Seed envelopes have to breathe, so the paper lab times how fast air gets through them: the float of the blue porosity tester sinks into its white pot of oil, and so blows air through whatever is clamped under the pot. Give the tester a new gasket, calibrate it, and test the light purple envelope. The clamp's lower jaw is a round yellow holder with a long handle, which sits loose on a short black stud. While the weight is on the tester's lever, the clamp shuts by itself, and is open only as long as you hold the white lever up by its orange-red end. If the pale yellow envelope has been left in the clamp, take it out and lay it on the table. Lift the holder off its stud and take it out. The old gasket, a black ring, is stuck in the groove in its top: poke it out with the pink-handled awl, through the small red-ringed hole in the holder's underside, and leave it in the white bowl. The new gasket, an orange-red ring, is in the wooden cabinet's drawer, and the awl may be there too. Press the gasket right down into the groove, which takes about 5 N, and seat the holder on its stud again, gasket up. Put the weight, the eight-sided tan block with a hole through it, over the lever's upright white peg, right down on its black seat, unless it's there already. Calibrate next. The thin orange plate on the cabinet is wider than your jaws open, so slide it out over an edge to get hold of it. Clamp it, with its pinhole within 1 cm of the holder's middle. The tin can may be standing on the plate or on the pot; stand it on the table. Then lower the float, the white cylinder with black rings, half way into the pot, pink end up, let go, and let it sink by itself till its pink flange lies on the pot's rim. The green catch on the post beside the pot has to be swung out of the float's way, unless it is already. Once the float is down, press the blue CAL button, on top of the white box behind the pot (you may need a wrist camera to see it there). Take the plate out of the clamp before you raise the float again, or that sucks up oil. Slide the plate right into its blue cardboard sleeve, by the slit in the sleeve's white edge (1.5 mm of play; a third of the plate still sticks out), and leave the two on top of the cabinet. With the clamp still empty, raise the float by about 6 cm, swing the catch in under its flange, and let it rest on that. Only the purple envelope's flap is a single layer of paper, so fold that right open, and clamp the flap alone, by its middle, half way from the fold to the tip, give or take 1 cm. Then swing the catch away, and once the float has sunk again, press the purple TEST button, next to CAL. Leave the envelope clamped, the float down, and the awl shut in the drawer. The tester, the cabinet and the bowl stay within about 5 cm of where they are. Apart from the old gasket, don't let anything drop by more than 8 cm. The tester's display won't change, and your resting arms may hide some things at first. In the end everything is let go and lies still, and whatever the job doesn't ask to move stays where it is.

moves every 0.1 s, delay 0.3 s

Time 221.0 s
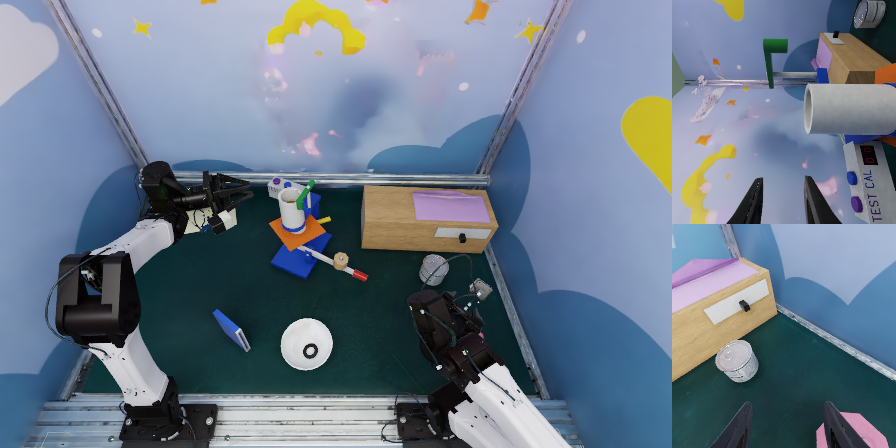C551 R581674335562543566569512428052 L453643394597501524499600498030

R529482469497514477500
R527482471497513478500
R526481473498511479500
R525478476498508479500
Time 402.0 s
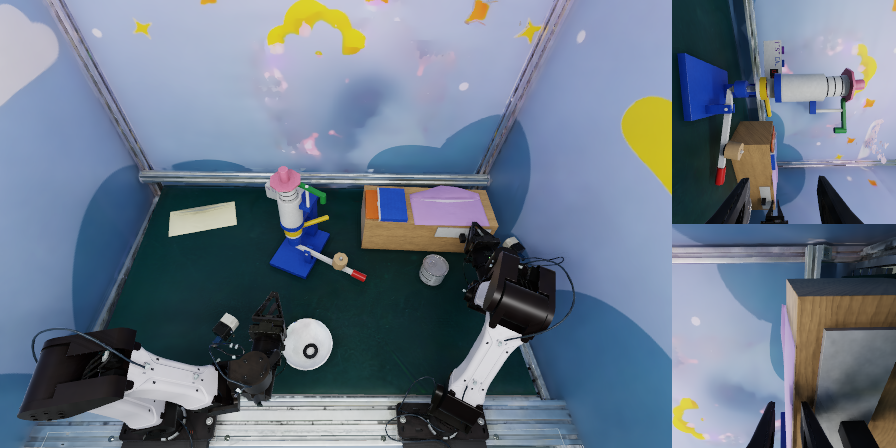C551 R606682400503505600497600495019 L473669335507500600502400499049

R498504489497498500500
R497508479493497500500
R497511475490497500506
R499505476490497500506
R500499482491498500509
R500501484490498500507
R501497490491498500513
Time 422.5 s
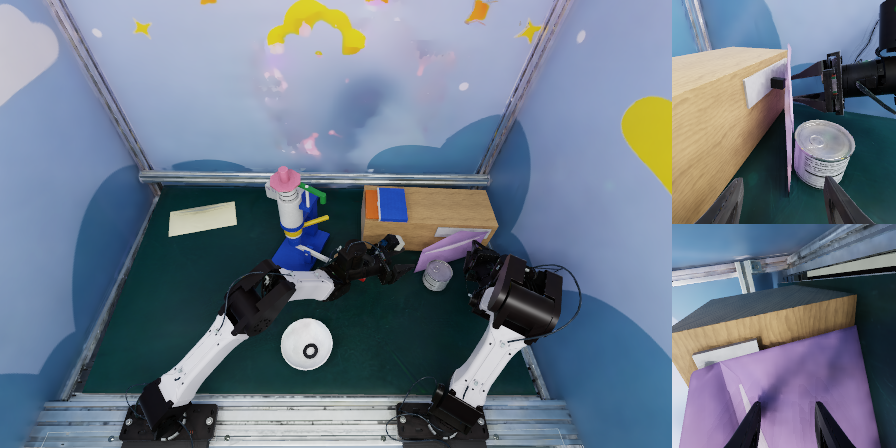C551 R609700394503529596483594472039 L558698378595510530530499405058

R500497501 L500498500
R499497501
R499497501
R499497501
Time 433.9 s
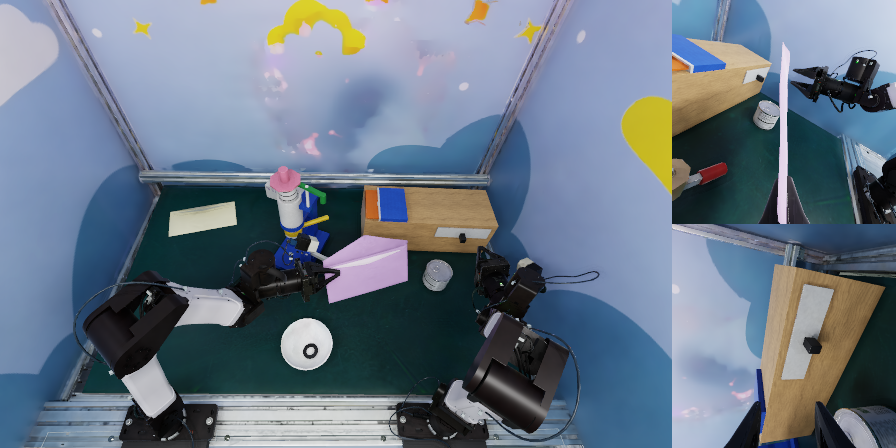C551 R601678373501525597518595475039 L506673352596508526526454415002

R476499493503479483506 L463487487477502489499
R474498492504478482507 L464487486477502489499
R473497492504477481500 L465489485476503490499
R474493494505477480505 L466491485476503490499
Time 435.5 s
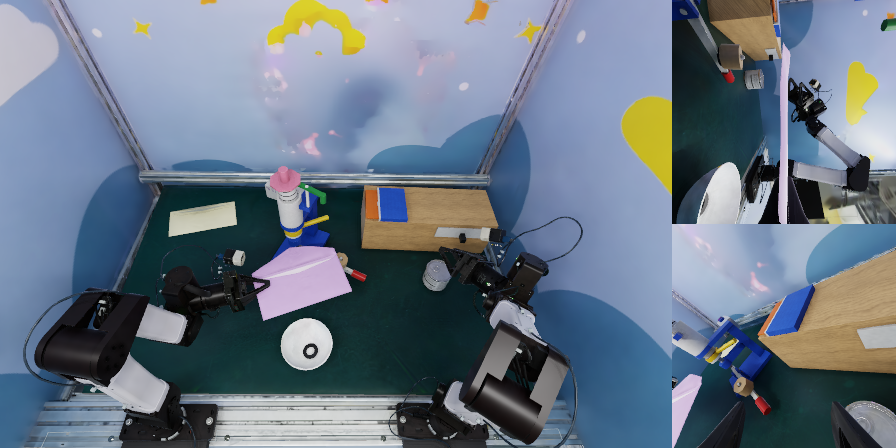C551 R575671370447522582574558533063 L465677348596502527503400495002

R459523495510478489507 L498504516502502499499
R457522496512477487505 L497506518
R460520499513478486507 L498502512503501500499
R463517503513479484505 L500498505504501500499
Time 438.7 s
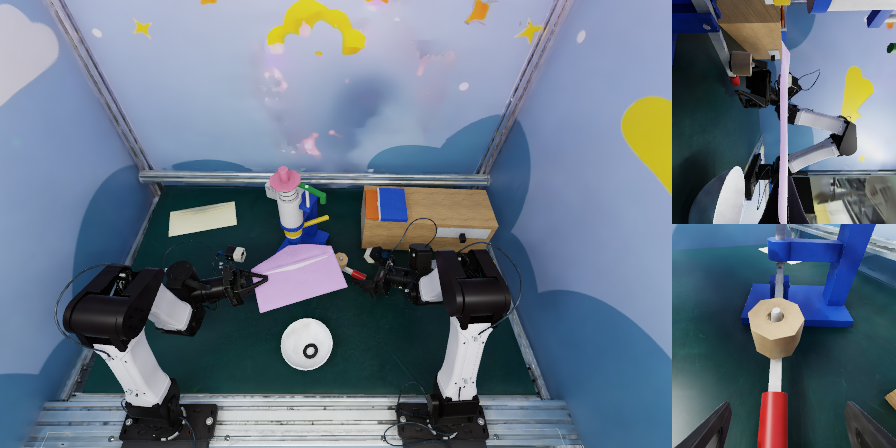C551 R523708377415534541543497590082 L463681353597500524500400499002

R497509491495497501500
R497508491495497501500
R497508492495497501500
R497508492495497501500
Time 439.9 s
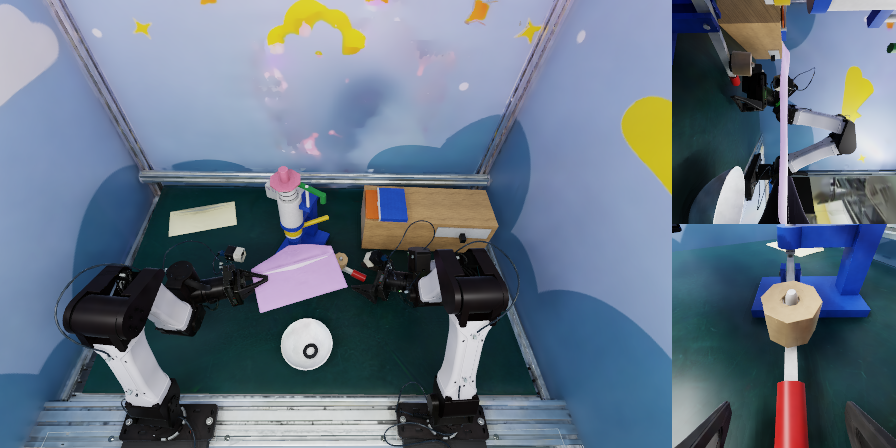C551 R522711374414535537540503592082 L463681353597500524500400499002

R500498502
R500498503
R500498502
R500499502
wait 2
R503501502501501500463
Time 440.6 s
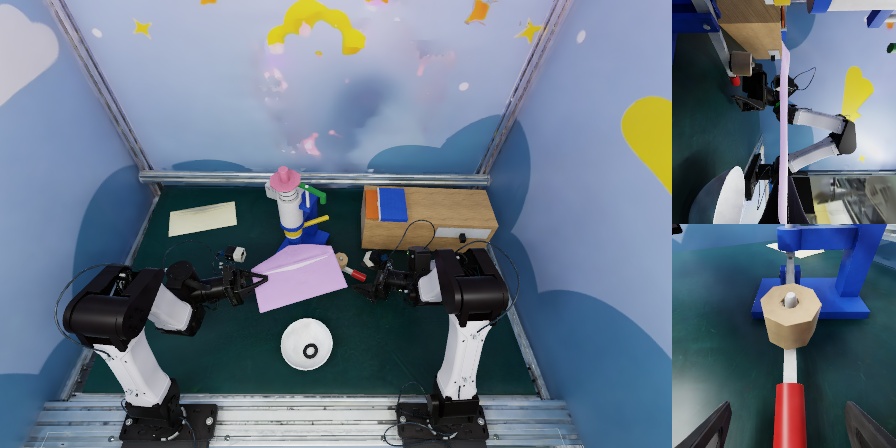C551 R522710374414535537540503592082 L463681353597500524500400499002

R505502504501502500463
R503502502501501500481
R500502500
hold
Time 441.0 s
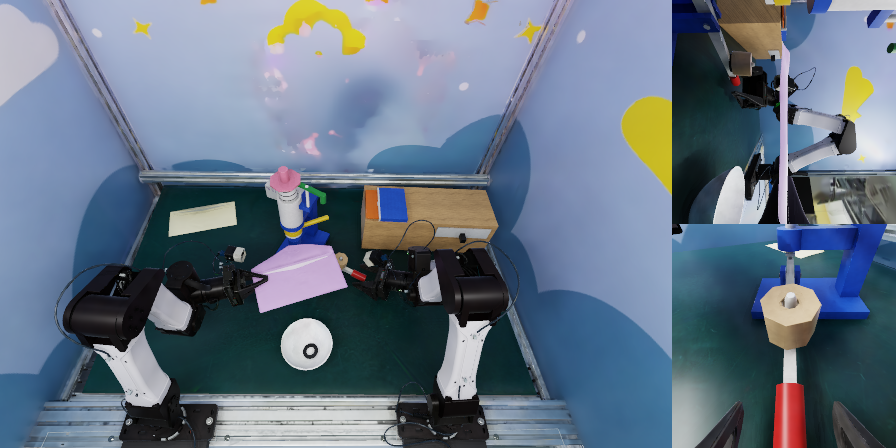C551 R522710374414535537540502592055 L463681353597500524500400499002

hold
R501502500499501499466
R501502500499501499466
R501502500499501499482
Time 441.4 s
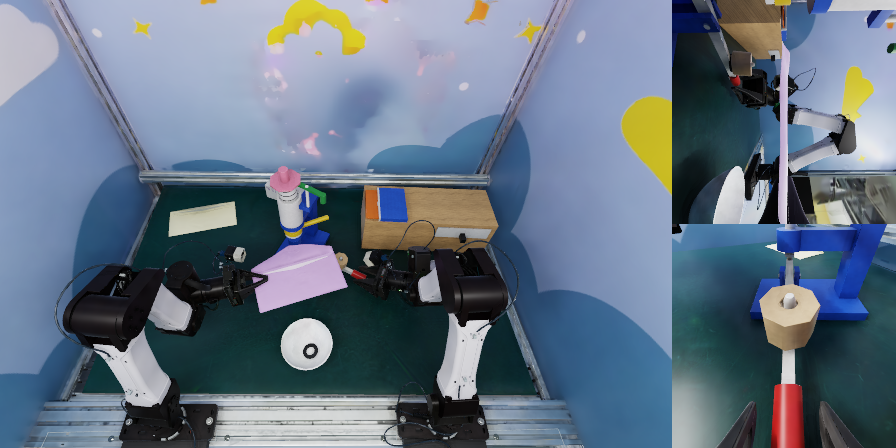C551 R522710374414534537540502592045 L463681353597500524500400499002

R501502500499501499492
R501502500499501499492
R501502500499501499492
R502498493499499504490
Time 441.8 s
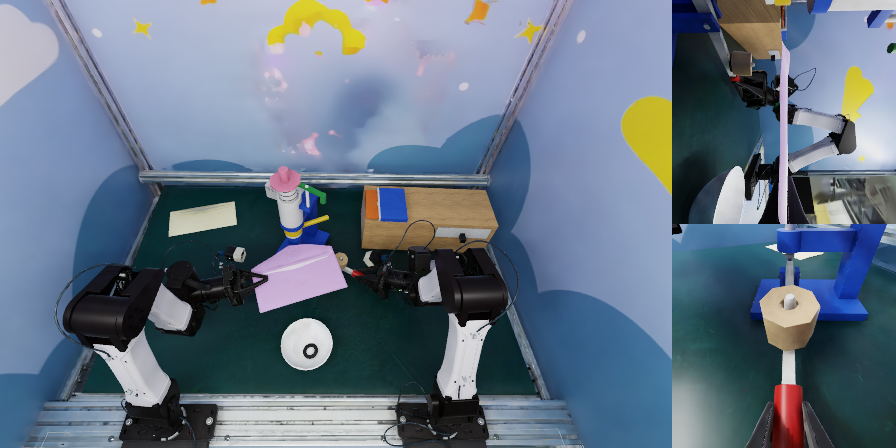C551 R522710374414534537540501592020 L463681353597500524500400499002

R503494485499498508490
R502492485500498510490
R502490484500497511490
R501487486501495511490
R502484486501494511490
R502481486502494512490
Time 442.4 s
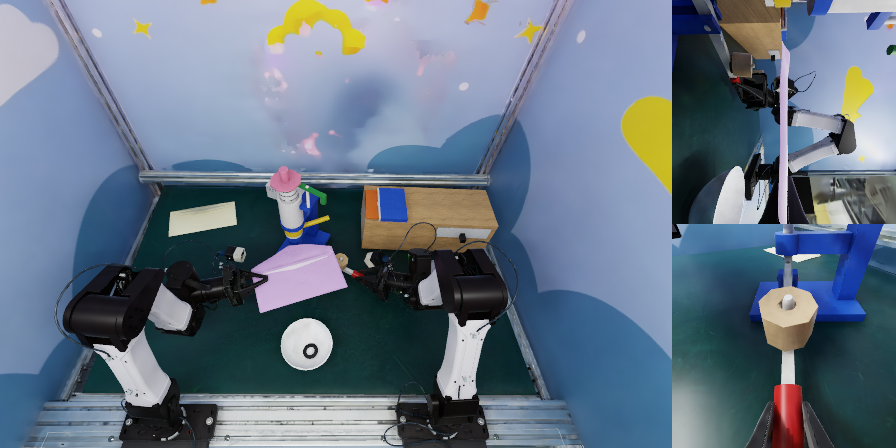C551 R522710374414532539542502591020 L463681353597500524500400499002

R502478486502493514490
R502467487503493515490
R501457488505492515490
R500453490504493516490
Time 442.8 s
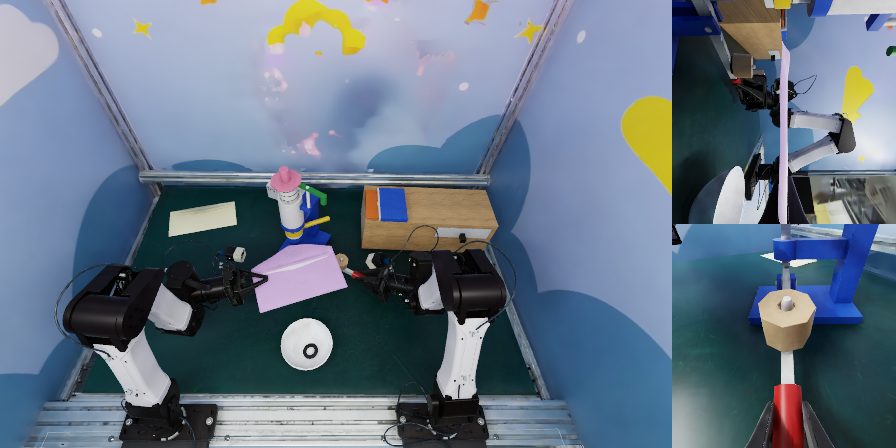C551 R522710373414529541544502590020 L463681353597500524500400499002

R500450493505493516490
R498451495505493515490
R495452497505493514490
R496456500504493512490
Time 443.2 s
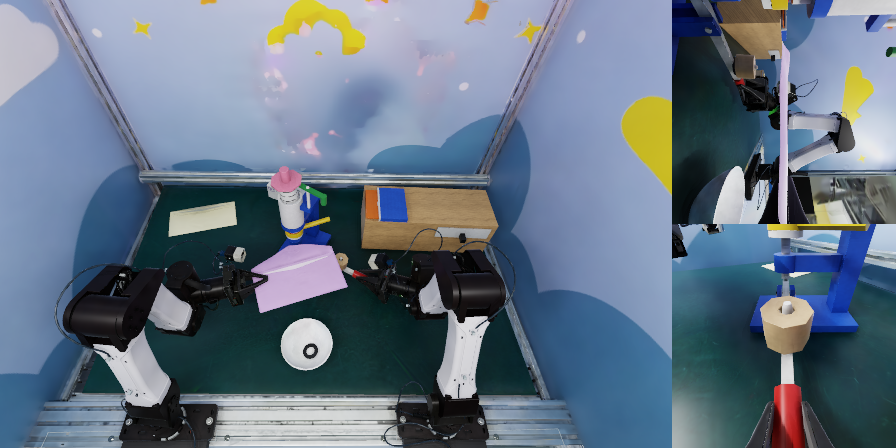C551 R523707373413524543545501589020 L463681353597500524500400499002

R497460503504494511490
R496462503504494510490
R496463503504495509490
R496464503505495509490
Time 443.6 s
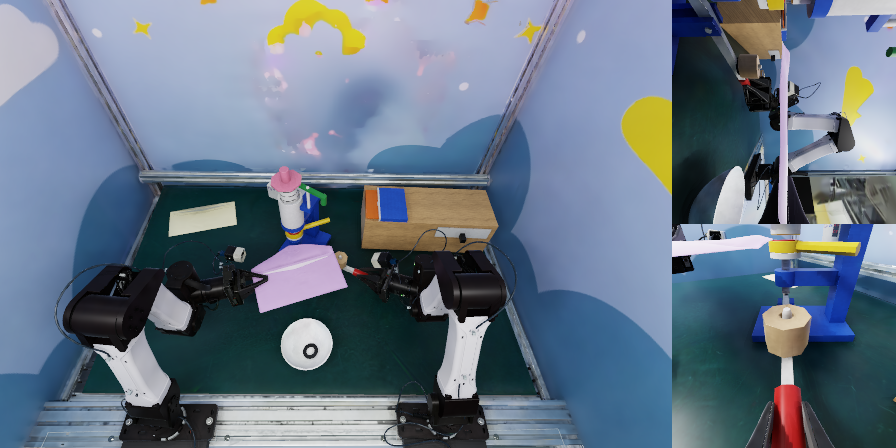C551 R523704372412520543545502590020 L463681353597500524500400499002

R496465503505495508490
R497465503505495508490
R497466503505495508490
R496467503505495507490
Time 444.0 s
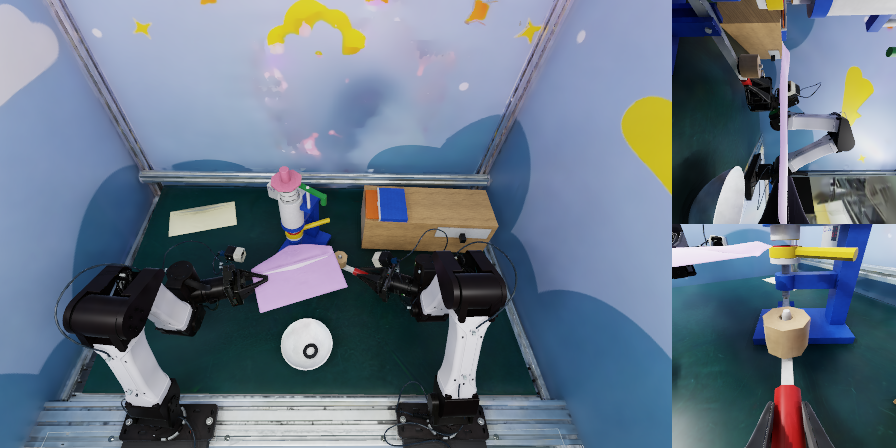C551 R523703372412518543544503590020 L463681353597500524500400499002

R496471502505495506490
R497478502505497504490
R497486500505497502490
R497494498505498500490
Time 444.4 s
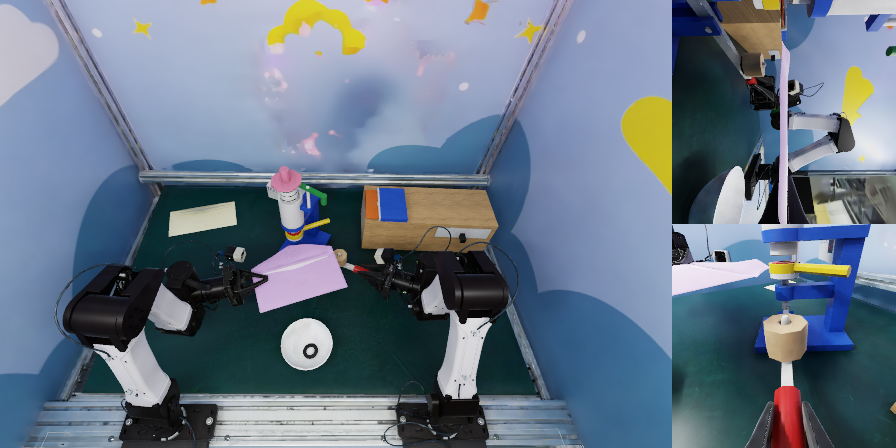C551 R523699373410514542543506590020 L463681353597500524500400499002

R497498498504498499490
R498501497504498498490
R498503497503499498490
R498502497503499498490
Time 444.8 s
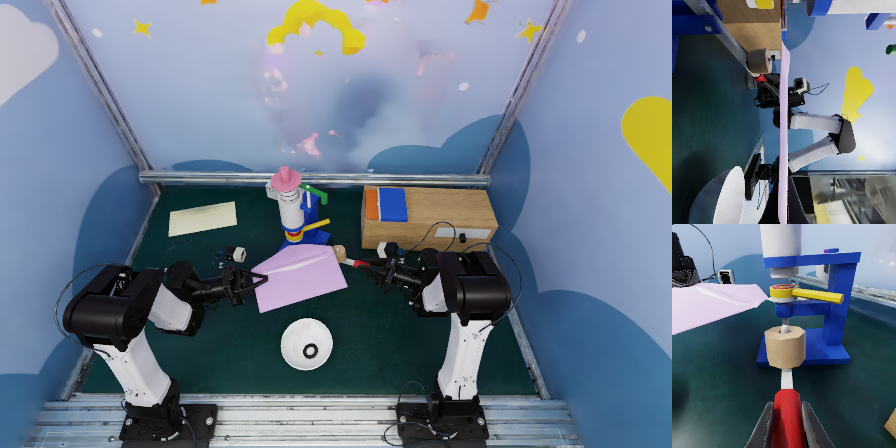C551 R523694374410510541542506590020 L463681353597500524500400499002

R498502497503499498490
R498503497503499498490
R498503497503499498490
R498502498503499499490
R498502498
R499502498
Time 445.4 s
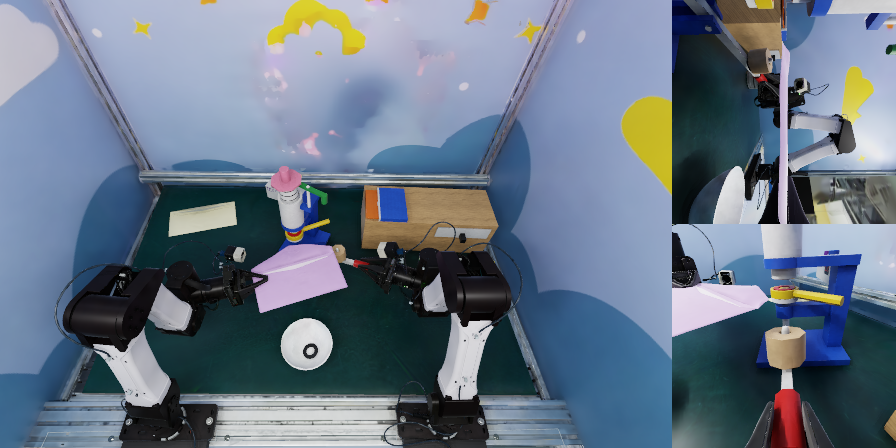C551 R523694374409510541542505591020 L463681353597500524500400499002

R499502498
R499502498 L501500504
R499502498 L501500509
R499502498 L500501511
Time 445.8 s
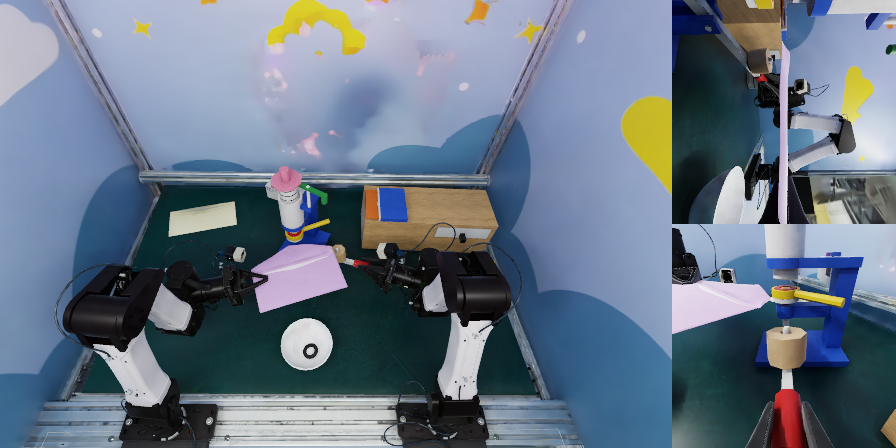C551 R523694374409510541542503591020 L463681353597500524500400499002

R499502498 L500501511
R499502498 L500502508
R499502498 L500501508
R499502498 L500501508
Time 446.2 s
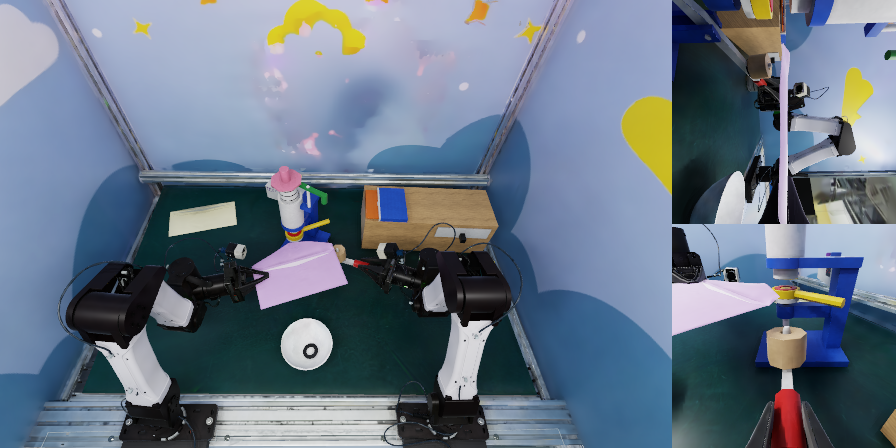C551 R523694374409510541542502591020 L463681356597500524500400498002

R499502498 L500501508
R499502499 L500501505
R499502499 L500501502
R499502499
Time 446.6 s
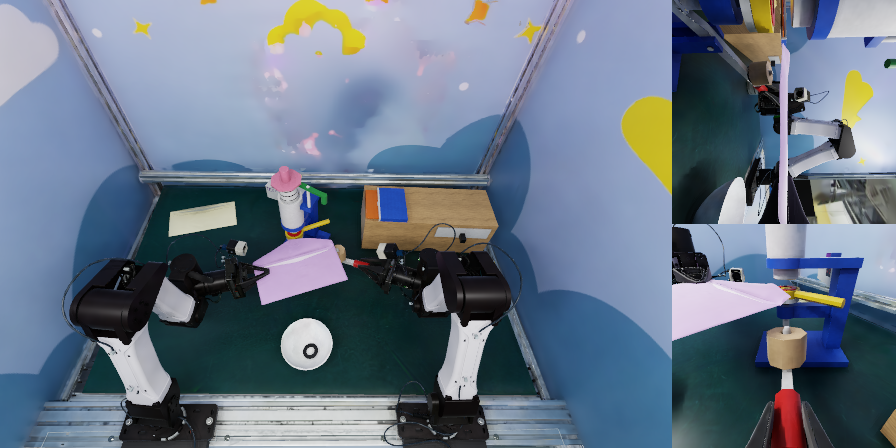C551 R523694374409510541542502591020 L463681359597500524500400498002

R499502499
R499502499
R499502499
hold
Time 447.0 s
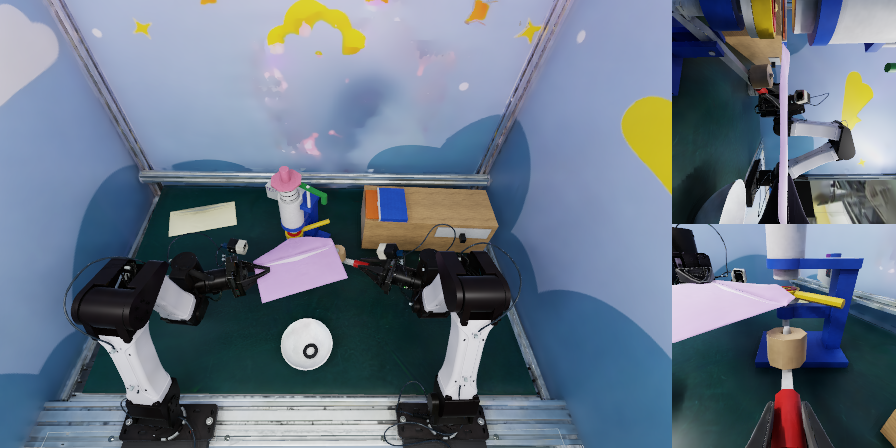C551 R523694374409509541542502591020 L463681360597500524500400499002

R499502499
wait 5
L500500502
L500500505
L500500508
L500500508
L500500508
L500501507
L500501508
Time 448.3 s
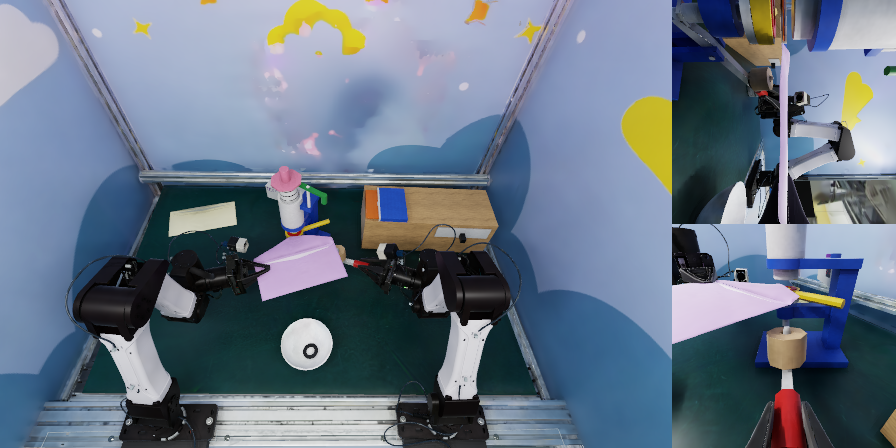C551 R523694374409509542542502591020 L463681361597500524500400499002

L500501508
L500501505
L500501502
hold
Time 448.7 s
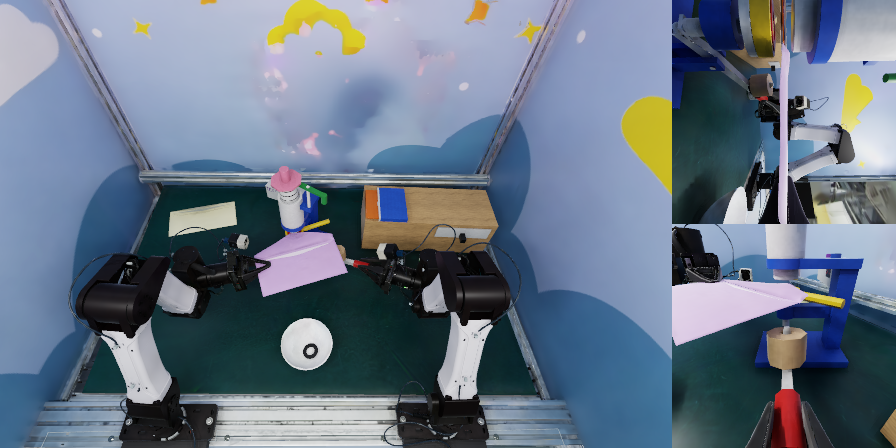C551 R523694374409509542542502591020 L463681364597500524500400499002

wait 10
L500500504
L500500508
L500499512
L500498514
L499498514
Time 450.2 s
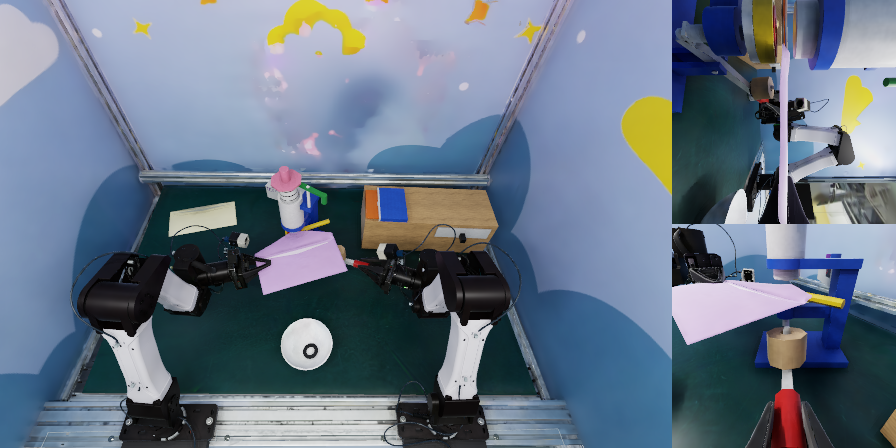C551 R523694374409509542542502591020 L463681365597500524500400499002

L499498513
L499499510
L500498509
L500498509
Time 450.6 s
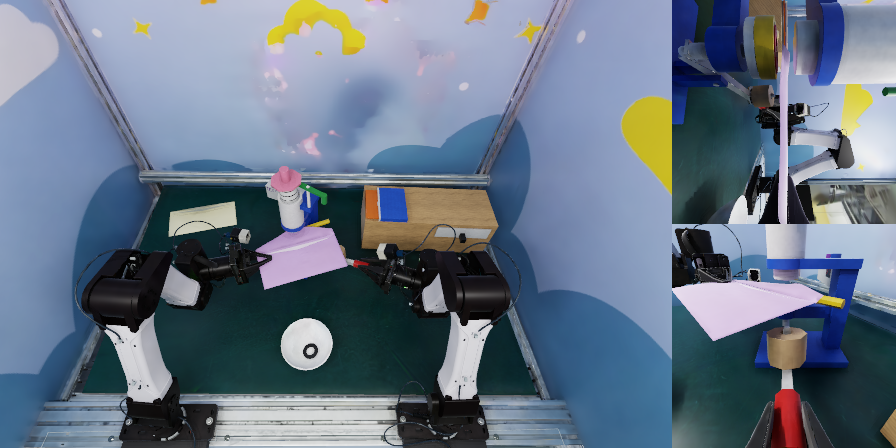C551 R523694374409509542542502591020 L463681370597500524500400499002

L500498507
L500497508
L499498508
L499498508
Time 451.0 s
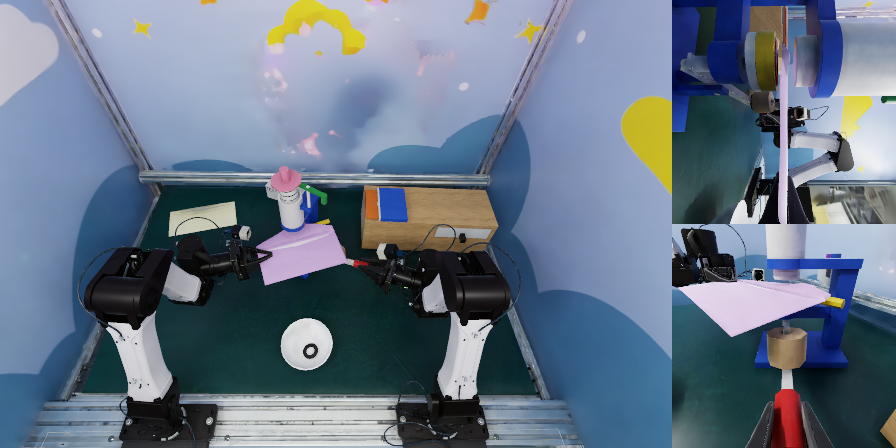C551 R523694374409509542542502591020 L463681372597500524500400499002

L499498505
L500498503
L500498502
L500498502
